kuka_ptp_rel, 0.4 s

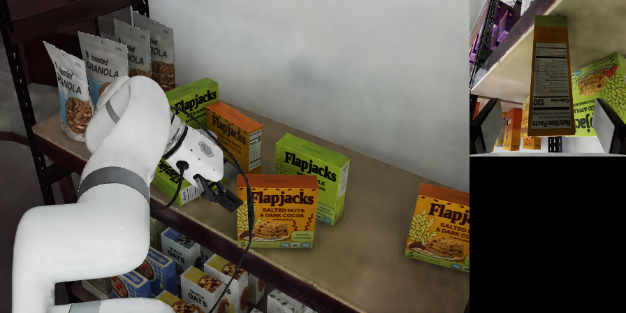R joints 45 -9 -81 -44 95 -86, 420 148 130, 44 -55 -71, 78 63 0, 88. Camera -213 -326 744, 66 50 -56, 60 -80 0

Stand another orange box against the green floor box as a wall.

PTP_REL {A1 -0.68, A2 -0.10, A3 0.15, A4 -0.02, A5 -0.52, A6 -0.46}
GRIP(88.8)
